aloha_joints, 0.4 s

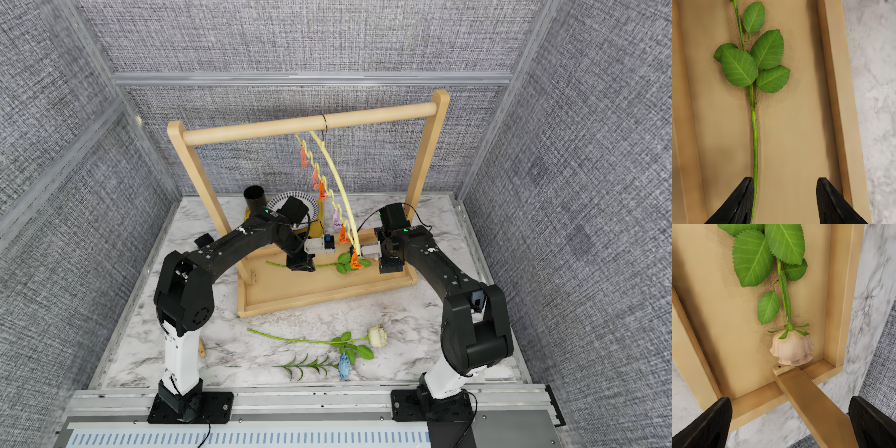R joints 14 94 71 -39 2 -83, 389 -211 126, 47 7 -88, 88 10 47, 86. L joints -31 119 101 -56 19 53, 363 9 108, 5 -43 -90, -100 -5 -3, 46. Camera -119 -60 882, 63 -1 -77, -1 -100 0
[-0.548, 2.076, 1.770, -0.981, 0.338, 0.921, 0.49, 0.247, 1.635, 1.240, -0.688, 0.038, -1.445, 0.93]

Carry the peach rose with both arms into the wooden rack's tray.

[-0.550, 2.078, 1.777, -0.976, 0.332, 0.922, 0.50, 0.247, 1.630, 1.240, -0.690, 0.038, -1.445, 0.94]
